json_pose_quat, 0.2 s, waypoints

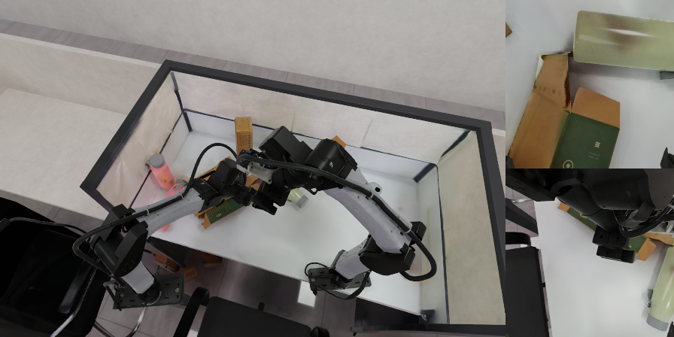R 185 -68 348, 22 43 -88, 88 -48 -1, 91. L 314 -23 119, 43 -50 -75, -70 -71 7, 87. Camera -118 -24 982, 50 -3 -86, -7 -100 -1
{"right": {"position": [0.185, -0.068, 0.348], "rotation": [0.132, -0.834, -0.494, -0.208], "gripper": 0.091}, "left": {"position": [0.314, -0.023, 0.119], "rotation": [0.165, 0.870, -0.344, 0.311], "gripper": 0.087}}

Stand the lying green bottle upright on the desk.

{"right": {"position": [0.190, -0.074, 0.335], "rotation": [0.130, -0.836, -0.491, -0.207], "gripper": 0.092}, "left": {"position": [0.311, 0.014, 0.134], "rotation": [0.160, 0.885, -0.326, 0.292], "gripper": 0.086}}
